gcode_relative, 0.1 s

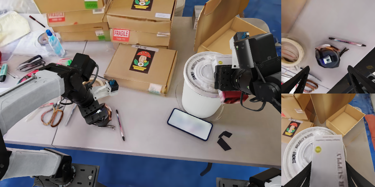R 302 -196 223, 67 6 -74, 9 -100 -1, 67. L 226 231 76, 10 -13 -99, -83 -56 -1, 95. Camera -75 0 718, 51 10 -86, 10 -99 -6

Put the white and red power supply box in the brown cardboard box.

T1 G91 G1 X0.0 Y0.0 Z0.0 A-0.2 B-0.1 C0.1 S52.7
T2 G91 G1 X0.0 Y0.0 Z0.0 A0.0 B0.0 C0.0 S94.6
